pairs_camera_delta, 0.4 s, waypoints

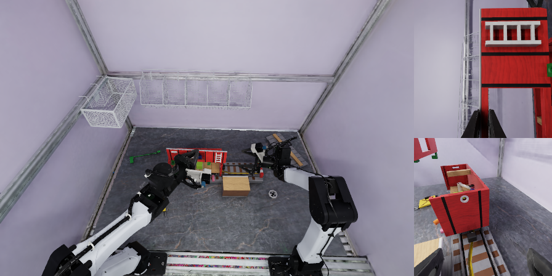R 173 101 843, -94 -11 32, 30 -71 64, 89. L -43 60 686, 55 -61 58, -1 69 73, 10. Camera 859, 1 -64 -77

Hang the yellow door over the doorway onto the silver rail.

R: position x=+1 y=-6 z=+0 rotation rx=+2.1 ry=-1.4 rz=-0.6 grip=+1 | L: position x=-9 y=+7 z=+25 rotation rx=+3.1 ry=-2.6 rz=-1.9 grip=-10
